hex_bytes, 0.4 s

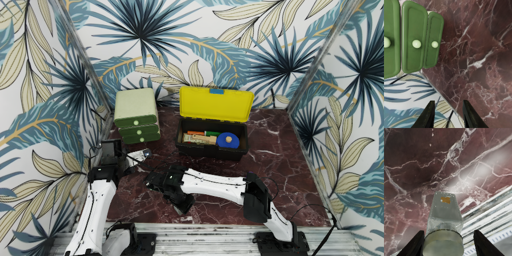R -39 807 233, 4 100 -1, 80 -4 -59, 61. L -266 719 392, -6 77 64, 35 62 -71, 33. Camera 904, 1 79 61, 100 -1 0

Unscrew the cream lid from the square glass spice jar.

7FF7FC8107FB8078014D8800800800800800800A00
